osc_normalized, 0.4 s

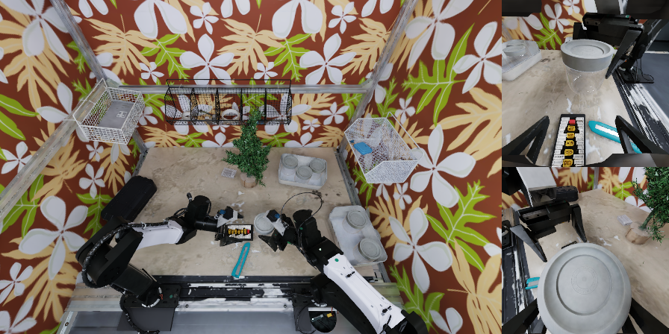R 202 -117 143, 46 72 -51, 84 -54 -2, 77. L 214 -13 117, -1 -94 -34, -100 1 1, 90. Camera -119 -57 906, 63 0 -78, -1 -100 0

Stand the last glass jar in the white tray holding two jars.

[0.021, -0.170, -0.001, -0.011, -0.013, -0.468, -0.33, 0.001, 0.082, -0.008, 0.000, 0.000, 0.000, -0.99]
